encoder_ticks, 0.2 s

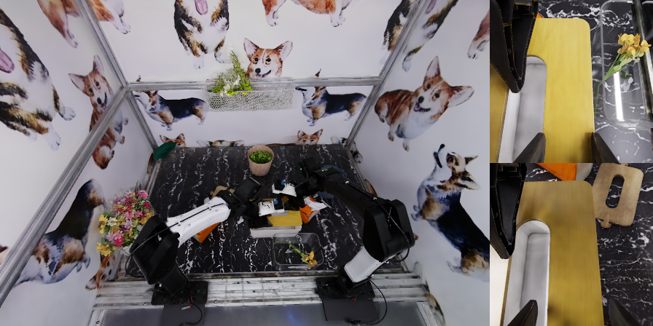R joints 17 95 70 -49 -40 -65, 297 -94 137, -1 68 -73, 100 -1 -2, 59. L joints -46 93 66 -32 28 36, 219 -34 141, -1 -66 -75, -100 0 1, 41. Camera -122 60 896, 64 -1 -77, -3 -100 -1
2243,3129,2841,1494,1590,1313,59,1527,3103,2800,1690,2366,2458,41

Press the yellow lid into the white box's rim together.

2242,3126,2835,1503,1587,1312,28,1527,3103,2800,1690,2366,2458,28
